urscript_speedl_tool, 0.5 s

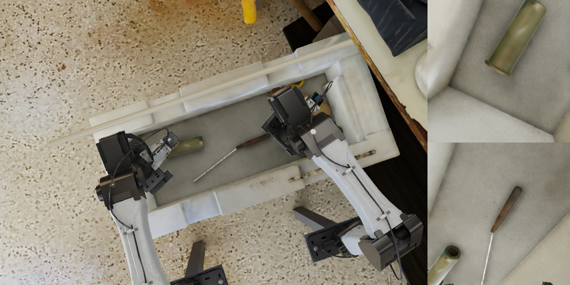R 163 981 81, -15 99 9, 74 17 -65, 57. L -158 987 6, 14 96 22, 69 7 -72, 83. Camera 1313, 0 100 5, 100 0 0

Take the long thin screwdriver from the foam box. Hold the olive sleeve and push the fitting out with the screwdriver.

speedl(in_tool([-0.009, -0.003, 0.128, -0.19, -0.10, 0.62]), a=5) # right
rq_move(126) # right
speedl(in_tool([0.011, 0.004, 0.119, -0.19, 0.13, 0.64]), a=5) # left
rq_move(27) # left
